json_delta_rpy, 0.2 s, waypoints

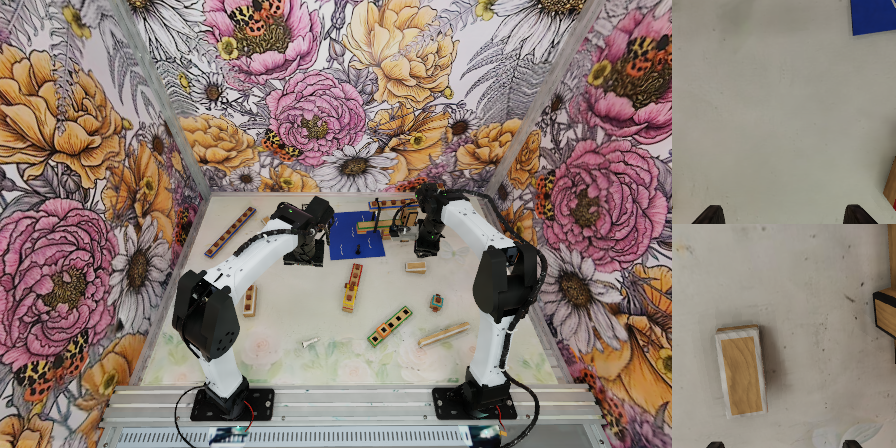R 416 -228 99, 14 0 -99, 97 -18 14, 55. L 331 132 159, 27 4 -96, -4 -100 -5, 55. Camera -124 54 866, 64 -1 -77, -1 -100 1

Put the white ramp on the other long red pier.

{"right": {"position": {"x": -22.1, "y": -5.1, "z": -28.3}, "rotation": {"roll": -0.1, "pitch": 7.4, "yaw": 4.0}}, "left": {"position": {"x": 6.4, "y": -0.2, "z": 11.5}, "rotation": {"roll": -0.7, "pitch": -3.7, "yaw": -1.0}}}
